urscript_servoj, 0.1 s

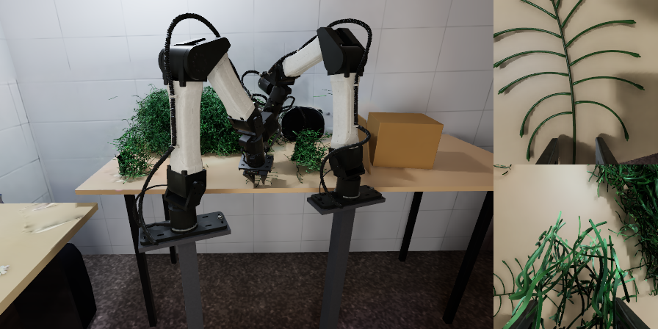R joints 13 99 74 -47 -16 -40, 363 -101 176, 24 34 -91, 82 -57 0, 61. L joints -57 95 43 -15 -9 -22, 201 -37 70, 33 -24 -91, -55 -83 1, 31. Camera -587 265 471, 88 -29 -38, -32 -95 -1
servoj([0.2187, 1.7241, 1.2953, -0.8177, -0.2868, -0.6954]) # right
rq_move(89) # right
servoj([-1.0035, 1.6643, 0.7522, -0.2666, -0.1531, -0.3925]) # left
rq_move(171) # left

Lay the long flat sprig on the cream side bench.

rq_move(103) # right
servoj([-1.0040, 1.6936, 0.7488, -0.2426, -0.1690, -0.3959]) # left
rq_move(188) # left
